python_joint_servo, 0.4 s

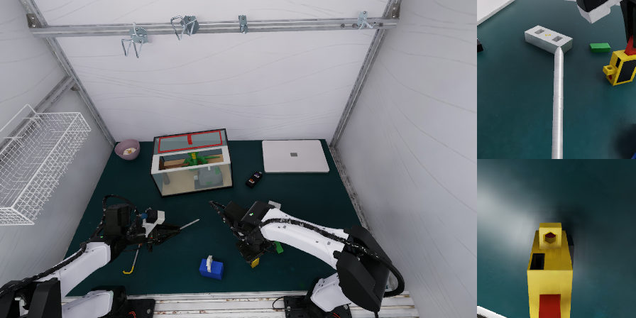R joints 52 84 59 -66 -1 19, 144 -115 87, 0 0 -100, 54 -84 0, 12. L joints -2 65 20 -1 68 42, 213 145 125, 24 -93 -26, -97 -25 0, 16. Camera -129 -75 856, 67 0 -74, -2 -100 -2
right.servo_j([0.915, 1.462, 1.033, -1.144, -0.010, 0.325])
right.gripper.move(0.012)
left.servo_j([-0.028, 1.143, 0.345, -0.012, 1.191, 0.732])
left.gripper.move(0.016)

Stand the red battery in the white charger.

right.servo_j([0.859, 1.460, 1.189, -1.301, -0.010, 0.222])
right.gripper.move(0.000)
left.gripper.move(0.000)
